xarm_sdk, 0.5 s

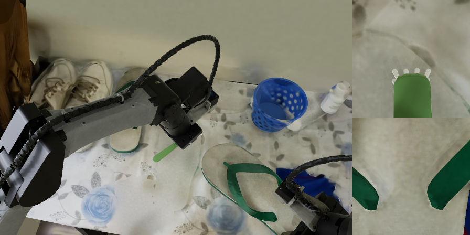R 198 -284 119, 30 33 -89, 83 -55 8, 73. L 388 -33 55, 21 -21 -95, -66 -75 2, 25. Camera -8 -74 799, 51 9 -85, 16 -99 0
right.set_servo_cartesian([197.6, -284.4, 118.6, 175.1, -26.4, 58.6])
right.set_gripper_position(669)
left.set_servo_cartesian([388.3, -33.0, 55.5, 178.9, -17.5, -41.2])
left.set_gripper_position(226)

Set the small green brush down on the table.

right.set_servo_cartesian([197.6, -284.4, 118.3, 175.1, -26.4, 58.6])
right.set_gripper_position(293)
left.set_servo_cartesian([401.0, -39.9, 38.3, 179.9, -18.0, -40.1])
left.set_gripper_position(0)
